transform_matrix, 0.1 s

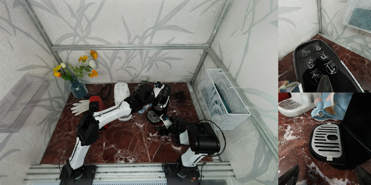R 301 -222 34, 67 55 -50, 65 -75 5, 96. L 399 -200 250, 57 -72 -39, -78 -62 0, 0. Camera -120 -58 903, 64 0 -77, -1 -100 -1
right matrix: 0.350 0.654 0.670 0.301 0.364 -0.754 0.546 -0.222 0.863 0.053 -0.502 0.034; gripper: 0.096
left matrix: 0.243 -0.783 0.572 0.399 -0.302 -0.622 -0.723 -0.200 0.922 0.003 -0.388 0.250; gripper: 0.000

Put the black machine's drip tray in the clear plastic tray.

right matrix: 0.305 0.649 0.697 0.314 0.330 -0.759 0.562 -0.212 0.893 0.058 -0.446 0.033; gripper: 0.097
left matrix: 0.261 -0.783 0.565 0.398 -0.326 -0.622 -0.712 -0.199 0.909 0.002 -0.418 0.237
